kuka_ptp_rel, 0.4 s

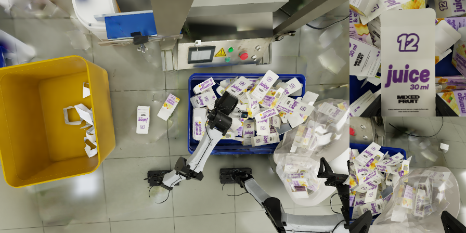R joints -66 89 123 -88 -37 -55, 218 -459 415, 75 -18 -64, -6 -98 20, 95. L joints -29 133 135 -76 21 64, 412 -81 174, 5 -44 -89, -99 9 -10, 67. Camera 476 221 1063, -11 -6 -99, 0 -100 6

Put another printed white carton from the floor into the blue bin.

L: PTP_REL {A1 0.14, A2 0.42, A3 0.70, A4 -0.52, A5 0.27, A6 0.30}
L: GRIP(85.0)
